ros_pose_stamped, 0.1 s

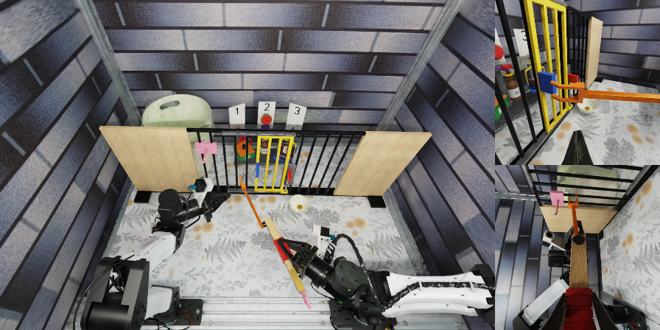R 128 -34 237, 65 75 -9, -1 -11 -99, 23. L 296 130 219, 42 -91 -1, -91 -42 2, 0. Camera -128 70 886, 64 -1 -77, 0 -100 1
right_pose: {position: {x: 0.1279, y: -0.0338, z: 0.2371}, orientation: {x: -0.699, y: 0.235, z: -0.258, w: 0.624}}
right_gripper: {position: 0.0230}
left_pose: {position: {x: 0.2960, y: 0.1297, z: 0.2186}, orientation: {x: 0.604, y: -0.376, z: 0.588, w: 0.385}}
left_gripper: {position: 0.0000}

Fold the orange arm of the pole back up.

right_pose: {position: {x: 0.1236, y: -0.0312, z: 0.2514}, orientation: {x: -0.674, y: 0.231, z: -0.235, w: 0.661}}
right_gripper: {position: 0.0000}
left_pose: {position: {x: 0.2981, y: 0.1299, z: 0.2205}, orientation: {x: 0.605, y: -0.375, z: 0.592, w: 0.379}}
